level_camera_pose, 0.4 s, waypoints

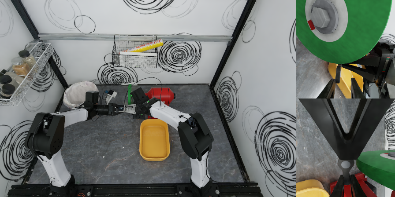R -72 745 531, -38 81 46, 4 -48 88, 12. L -135 725 523, 94 29 19, 35 -82 -46, 26. Camera 883, 1 76 64, 100 -1 0
R482686383462581546504452588012 L466681381594529519535418454026

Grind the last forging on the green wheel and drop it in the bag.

R482686383462581546504452588000 L468685382594530518535417456027
